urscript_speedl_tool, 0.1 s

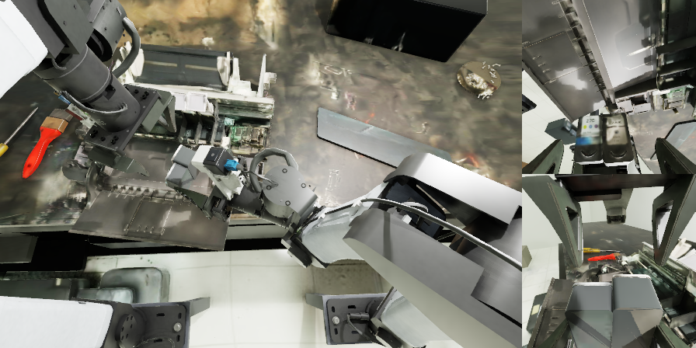R -120 428 177, -93 4 36, 36 2 93, 64. L -168 387 205, 21 98 -6, 38 -2 93, 86. Camera 568, 1 92 38, 100 -1 0

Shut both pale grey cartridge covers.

speedl(in_tool([0.000, 0.035, -0.121, -0.17, -0.16, 0.20]), a=5) # right
rq_move(90) # right
speedl(in_tool([0.001, 0.061, -0.015, -0.09, 0.31, 0.58]), a=5) # left
rq_move(33) # left
